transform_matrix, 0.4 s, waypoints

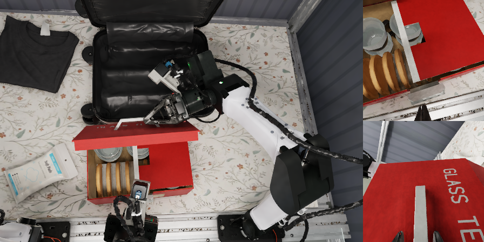R 253 -4 232, -35 92 -16, 42 1 -91, 29. L 56 21 194, 67 -15 -72, -22 -98 0, 0. Camera 1 7 886, 35 -13 -93, -4 -99 12
right matrix: 0.834 0.423 -0.355 0.253 0.387 0.010 0.922 -0.004 0.394 -0.906 -0.155 0.232; gripper: 0.029
left matrix: 0.705 -0.220 0.674 0.056 -0.161 -0.976 -0.149 0.021 0.690 -0.003 -0.724 0.194; gripper: 0.000

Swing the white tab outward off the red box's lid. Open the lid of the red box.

right matrix: 0.817 0.455 -0.353 0.261 0.386 0.024 0.922 -0.014 0.428 -0.890 -0.156 0.236; gripper: 0.030
left matrix: 0.709 -0.223 0.669 0.056 -0.164 -0.975 -0.151 0.021 0.685 -0.003 -0.728 0.194
